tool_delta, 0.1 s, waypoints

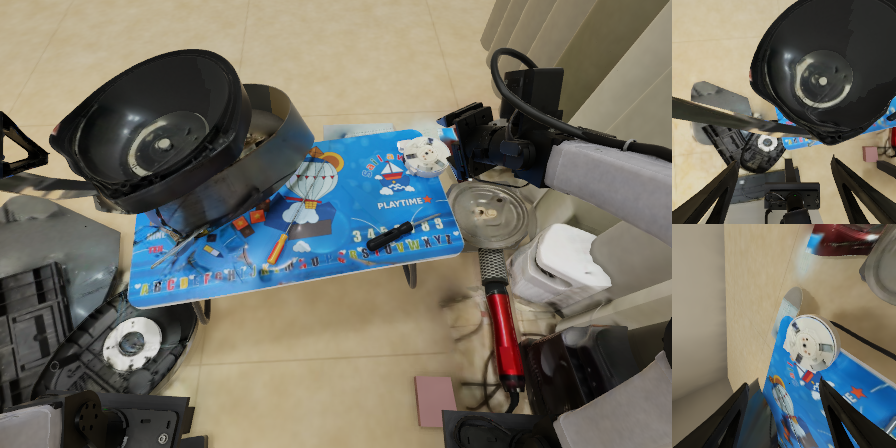R 206 475 428, -27 67 69, 36 74 -57, 69. L -372 283 233, 3 88 47, 100 -1 -3, 92. Camera 587, 0 88 47, 100 0 0

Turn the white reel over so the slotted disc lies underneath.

R514509484533473509501 L500500500500500500500
